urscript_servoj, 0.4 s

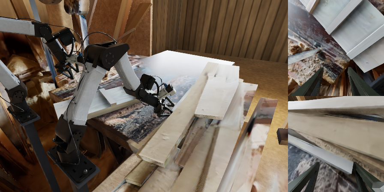R joints 2 127 64 20 50 36, 482 -345 23, 50 -75 -43, -84 -54 -1, 82. L joints -19 72 60 -57 0 44, 261 139 160, 34 -11 -93, -85 -47 -25, 60. Camera -148 -677 485, 68 56 -48, 63 -77 0
servoj([0.0314, 2.2220, 1.1210, 0.3537, 0.8706, 0.6309]) # right
rq_move(29) # right
servoj([-0.3272, 1.2545, 1.0488, -1.0010, 0.0018, 0.7710]) # left
rq_move(89) # left

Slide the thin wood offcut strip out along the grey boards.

servoj([0.0238, 2.2525, 1.1665, 0.3448, 0.8441, 0.5947]) # right
rq_move(25) # right
rq_move(88) # left
